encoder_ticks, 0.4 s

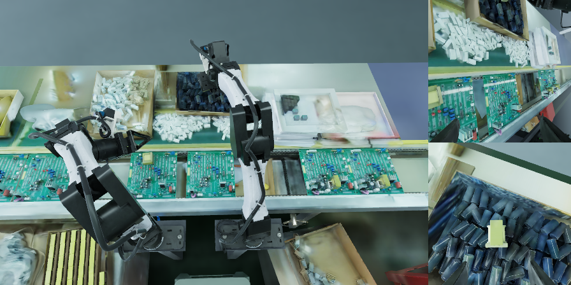R joints 11 125 107 -34 -6 -9, 558 -27 140, 59 23 -77, 39 -92 2, 57. L joints 38 82 60 -71 56 35, 262 192 185, 50 -67 -56, -13 -69 71, 78. Camera -118 -26 872, 48 -2 -88, -2 -100 1
2176,3469,3265,1664,1985,1940,57,2482,2986,2729,1240,2687,2448,78

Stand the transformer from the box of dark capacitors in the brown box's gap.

2179,3477,3275,1665,1981,1941,57,2482,2986,2729,1240,2687,2448,77
